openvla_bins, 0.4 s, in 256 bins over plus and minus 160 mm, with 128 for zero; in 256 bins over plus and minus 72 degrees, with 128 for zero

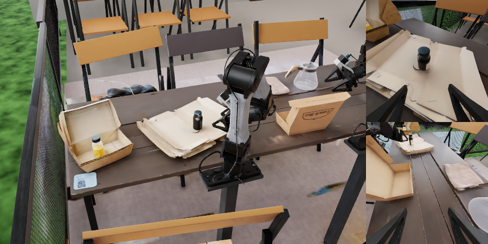R 660 -167 1464, -86 42 27, -5 -60 80, 79. L 146 -10 1313, -75 13 65, 50 -53 68, 79. Camera 831, 0 -82 -57

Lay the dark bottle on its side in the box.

128 128 128 128 128 128 216 128 128 128 128 128 128 213
